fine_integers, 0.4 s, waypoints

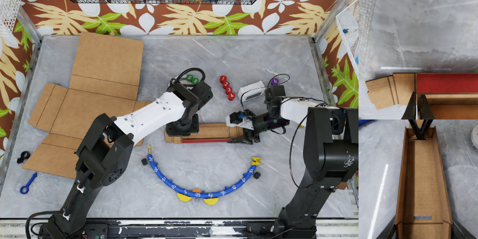R 326 -184 13, -2 77 -64, 100 3 0, 60. L 321 -17 18, 0 -1 -100, 3 -100 1, 2. Camera -4 -2 854, 41 -1 -91, -1 -100 0
32577,-18375,1338,-16739,-17232,-7843,5991,32061,-1708,1849,31361,401,5,203

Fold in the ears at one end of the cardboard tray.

32642,-18683,1135,-16813,-17539,-7759,5635,31927,-1612,1725,31428,540,-30,4024
